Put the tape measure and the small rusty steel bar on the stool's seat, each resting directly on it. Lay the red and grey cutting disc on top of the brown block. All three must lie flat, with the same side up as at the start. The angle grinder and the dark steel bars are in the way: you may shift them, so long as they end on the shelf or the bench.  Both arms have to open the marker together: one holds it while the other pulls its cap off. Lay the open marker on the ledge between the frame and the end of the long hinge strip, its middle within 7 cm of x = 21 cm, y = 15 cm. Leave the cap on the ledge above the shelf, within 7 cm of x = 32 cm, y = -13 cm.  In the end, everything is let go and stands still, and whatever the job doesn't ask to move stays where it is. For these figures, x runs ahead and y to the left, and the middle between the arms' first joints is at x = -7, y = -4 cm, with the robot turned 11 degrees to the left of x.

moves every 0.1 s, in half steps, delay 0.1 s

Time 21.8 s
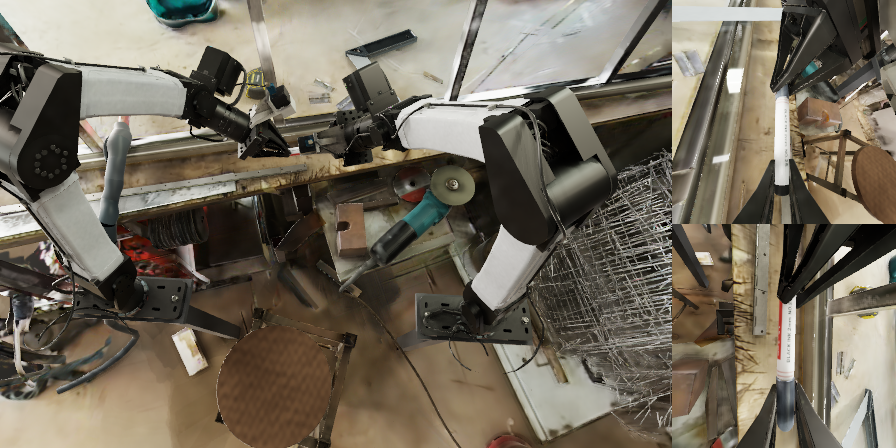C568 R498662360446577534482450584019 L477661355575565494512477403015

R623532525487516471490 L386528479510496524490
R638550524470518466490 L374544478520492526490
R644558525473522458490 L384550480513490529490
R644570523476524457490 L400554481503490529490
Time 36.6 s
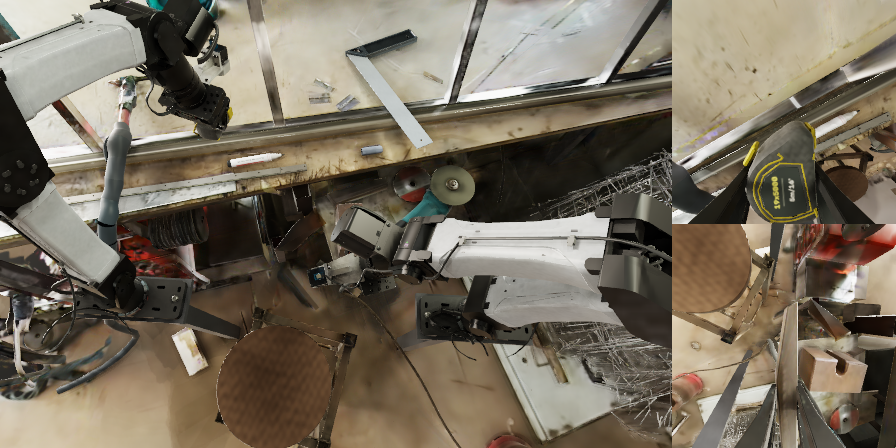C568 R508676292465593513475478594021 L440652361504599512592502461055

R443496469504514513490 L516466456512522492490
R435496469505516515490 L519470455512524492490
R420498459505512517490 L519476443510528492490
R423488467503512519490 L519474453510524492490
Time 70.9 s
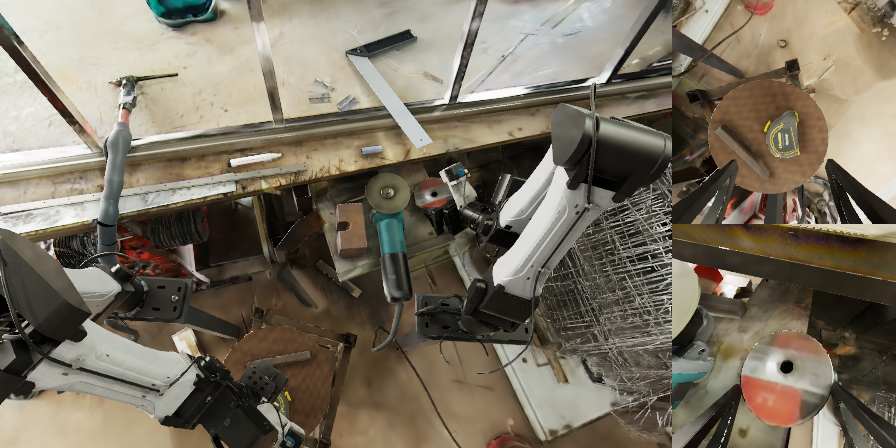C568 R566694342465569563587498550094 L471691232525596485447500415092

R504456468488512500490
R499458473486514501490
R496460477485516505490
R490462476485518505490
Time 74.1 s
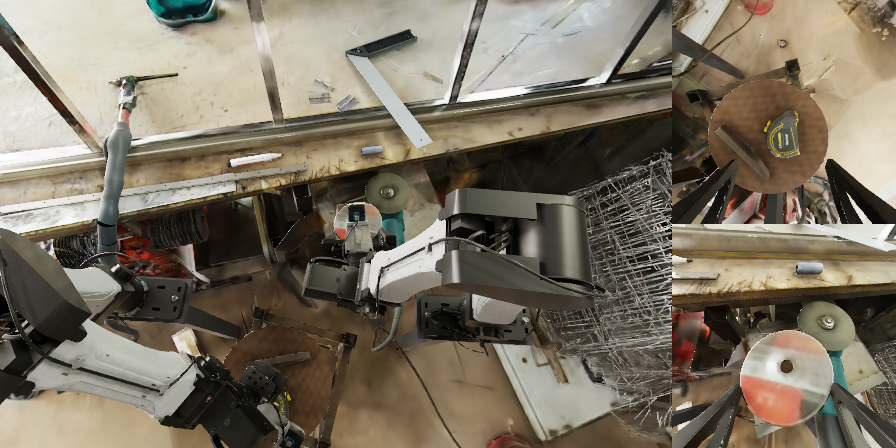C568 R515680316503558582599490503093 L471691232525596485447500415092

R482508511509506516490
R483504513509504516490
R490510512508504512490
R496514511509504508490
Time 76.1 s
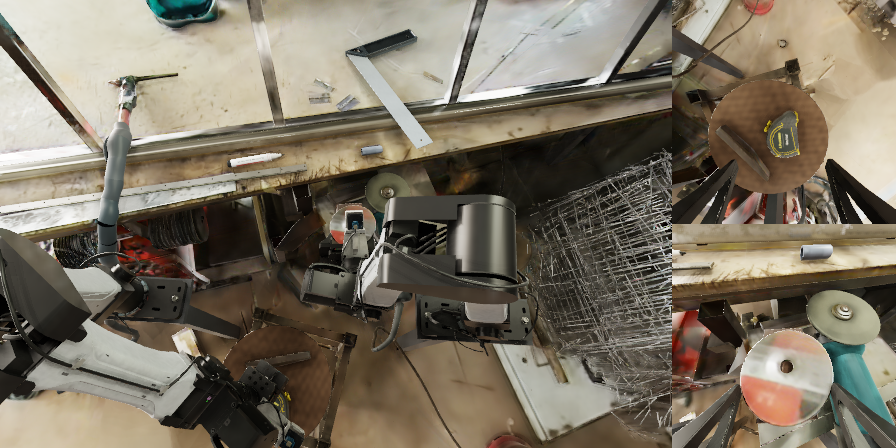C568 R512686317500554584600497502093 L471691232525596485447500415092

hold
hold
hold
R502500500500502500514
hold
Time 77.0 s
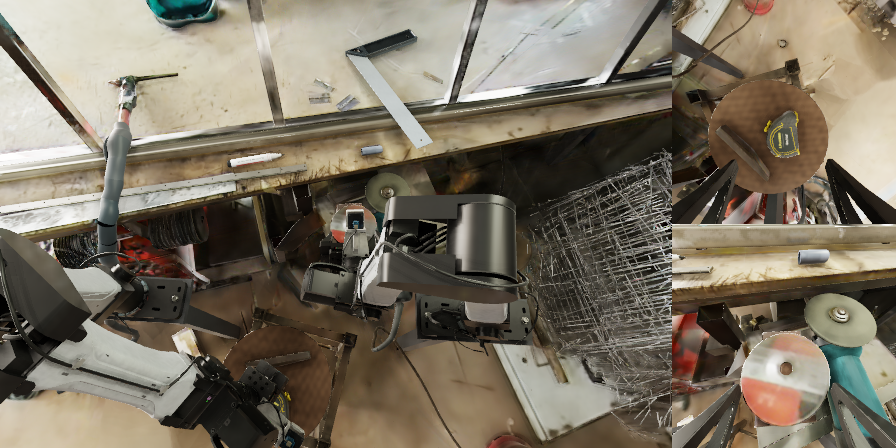C568 R512685318501552585600497501094 L471691232525596485447500415092

R498500487
R498498477
R497476471494498501500
R498456467490498500500
R495426475483498503500
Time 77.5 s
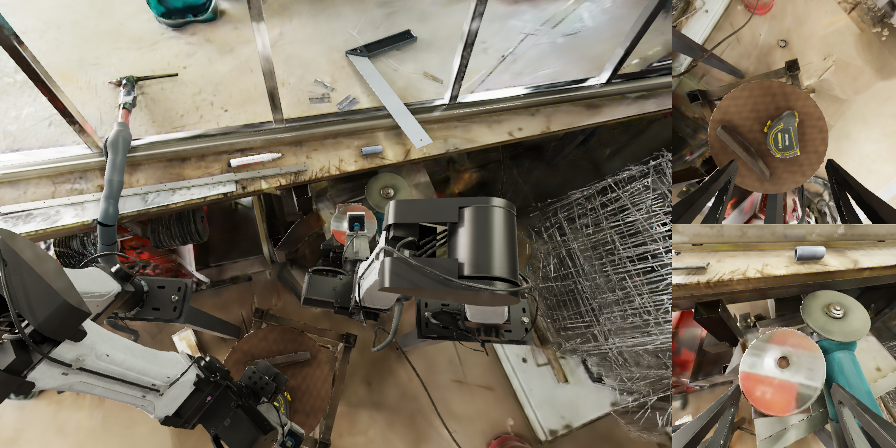C568 R514683315503553585600495500094 L471691232525596485447500415092

R492412478477500504500
R498426479476498499500
R506446479474498495500
R514478480479496490500
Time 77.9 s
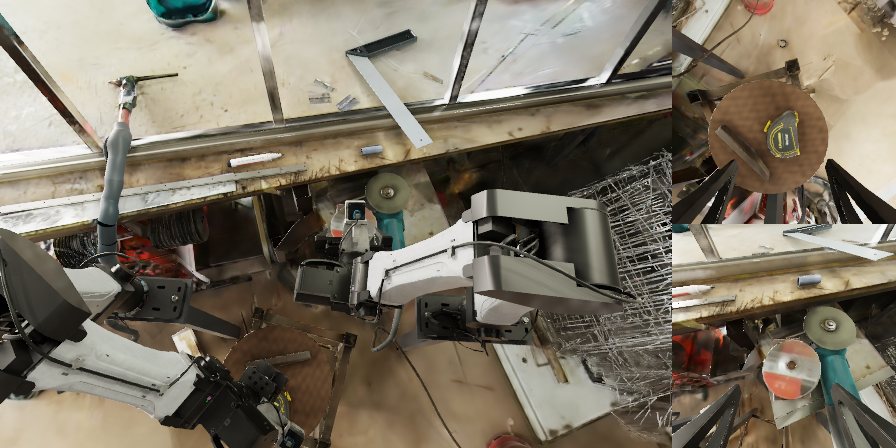C568 R510669314500559581600501500094 L471691232525596485447500415092

R513496484483498493500
R506502489489498496500
R498500491491498502500
R493498493493498505500
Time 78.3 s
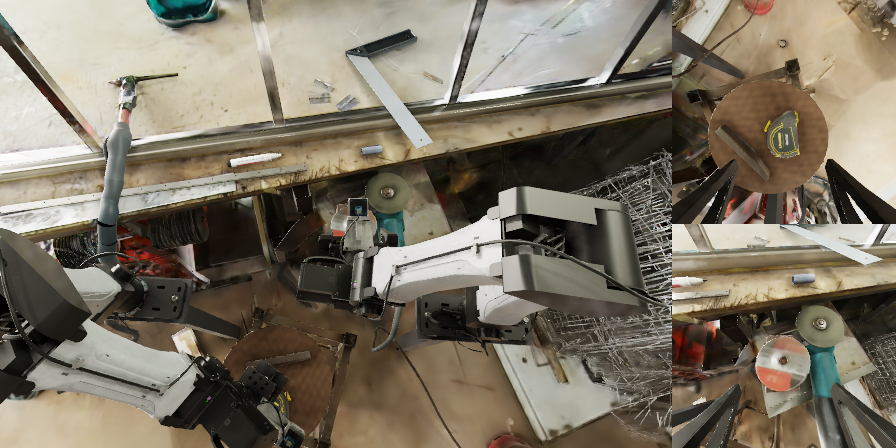C568 R513669313503562579600495500094 L471691232525596485447500415092

R491498492493498505500
R491496494493498505500
R493496497
R492496499
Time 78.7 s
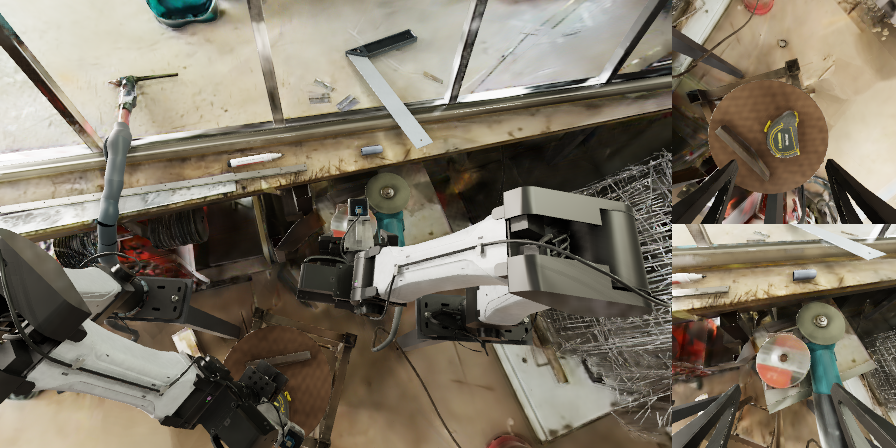C568 R513669312502564577600497501094 L471691232525596485447500415092

R494498499
hold
hold
hold
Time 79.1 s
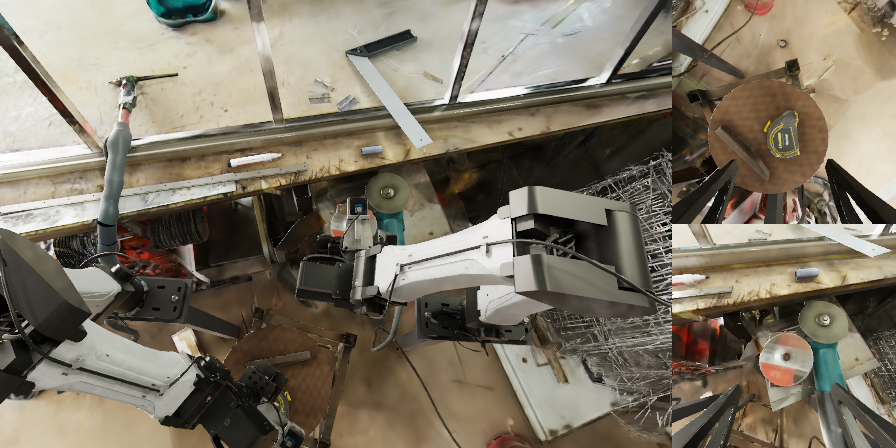C568 R512668312501565576600498501094 L471691232525596485447500415092

hold
hold
hold
hold
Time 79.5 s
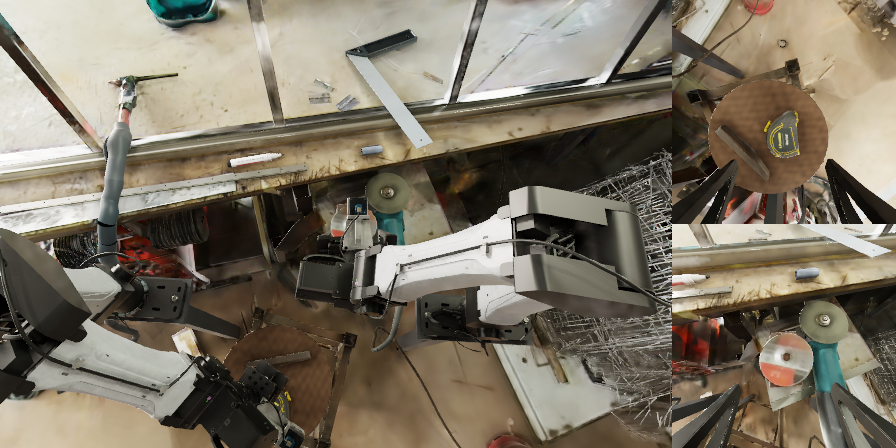C568 R512668312501565576600498501094 L471691232525596485447500415092

hold
hold
hold
hold
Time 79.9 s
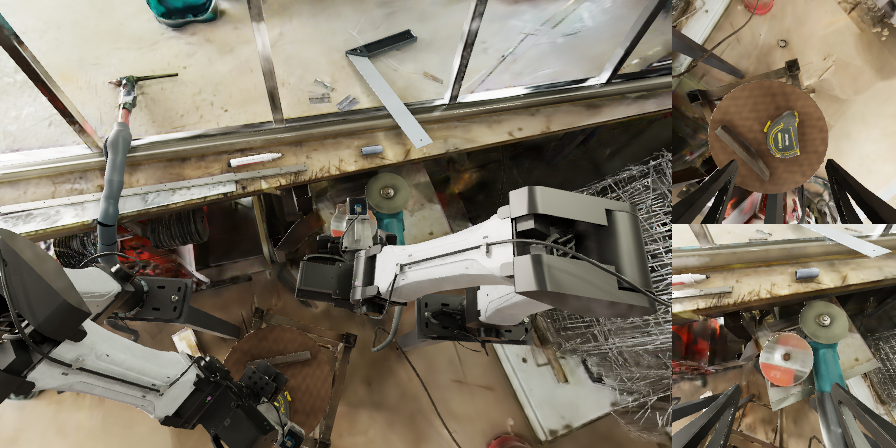C568 R512668312501565576600498501094 L471691232525596485447500415092

hold
hold
hold
hold
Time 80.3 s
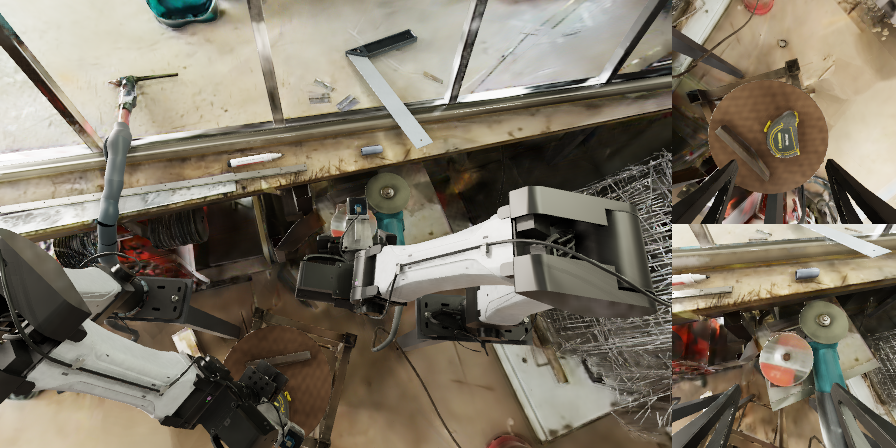C568 R512668312501565576600498501094 L471691232525596485447500415092

done
